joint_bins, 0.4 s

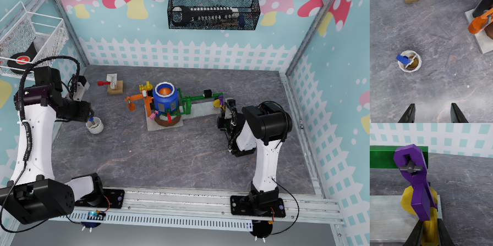R joints 16 119 27 79 2 0, 423 -192 46, 95 23 -21, 23 -97 0, 16. L joints 16 61 70 -71 12 21, 237 337 229, 48 -7 -87, -13 -99 0, 38. Camera -198 -32 845, 56 2 -83, 5 -100 1

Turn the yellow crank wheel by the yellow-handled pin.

132 128 128 128 133 129 40 128 128 128 128 128 128 109
